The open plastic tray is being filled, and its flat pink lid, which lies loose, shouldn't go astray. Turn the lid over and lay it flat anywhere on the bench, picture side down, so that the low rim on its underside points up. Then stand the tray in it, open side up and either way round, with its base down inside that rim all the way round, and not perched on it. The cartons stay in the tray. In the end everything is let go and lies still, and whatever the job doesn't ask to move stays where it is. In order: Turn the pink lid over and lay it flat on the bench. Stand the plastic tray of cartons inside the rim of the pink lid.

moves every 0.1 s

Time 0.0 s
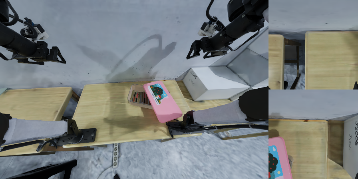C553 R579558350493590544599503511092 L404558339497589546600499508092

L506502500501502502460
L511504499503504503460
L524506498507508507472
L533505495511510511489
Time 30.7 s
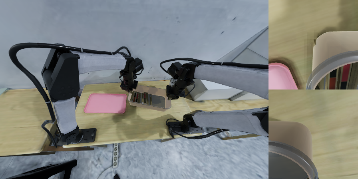C553 R556615321493600498598507479003 L492618335507600494597492479002

R488464507504501501498 L490460506504500501499
R487471509505501502498 L490467509505500500499
R492482506505502501498 L494479508504501500499
R495487505504502501498 L498486507504501500499
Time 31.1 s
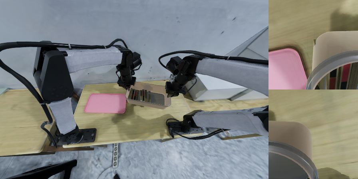C553 R553609321492600499598507480003 L489611335507600495598492479002

R497490505504502501498 L500489507503501500499
R498490505504502501498 L500489506503501500499
R498491505504502501498 L500489506503501500499
R498491505504501501498 L501490506503501499499
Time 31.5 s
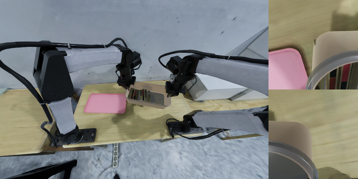C553 R553608322492600499598507480003 L489610336506600495597493479002

R499492504503501501498 L501492506503500499499
R499494503 L501494503
R499496502 L500496502
R499498501 L500497501
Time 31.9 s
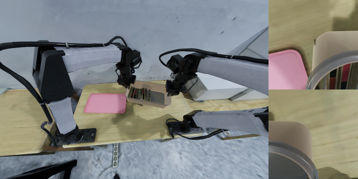C553 R553606322493600501598507479003 L489608337507600497597493478002

hold
hold
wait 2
R493500499 L494499499
R487499499 L488499498
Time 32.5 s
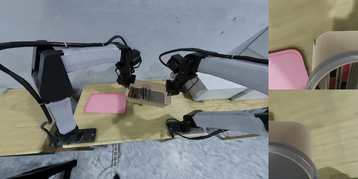C553 R552606322492600502598508480003 L489607337507600498597493478002

R474499498500499501498 L474500495
R464500497 L463502492499498500499
R468502498 L467505493
R467503499499499499498 L466506494499498500499
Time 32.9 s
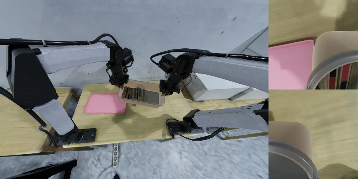C553 R542604322491600503598509482003 L478605335507600500598493480002

R465503499 L463508493
R464504499499499499498 L463508493498498500499
R464505499499499499498 L462508493
R463505499 L461509493499498500499
